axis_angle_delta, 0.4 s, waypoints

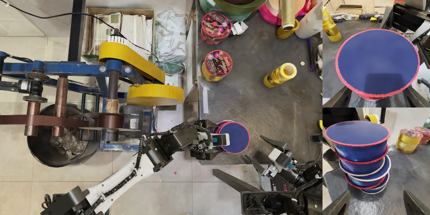R 206 -259 89, 63 71 -31, 77 -64 8, 77. L 237 -131 104, 6 -90 -43, -100 -6 -2, 75. Camera 233 53 843, 14 0 -99, -1 -100 0

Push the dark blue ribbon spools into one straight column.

right position: -0.1 1.3 -1.6; rotation: 0.60 0.51 0.61 4.1; gripper: 7.7
left position: 0.1 -0.7 -0.6; rotation: 0.57 0.73 0.39 1.6; gripper: 7.4
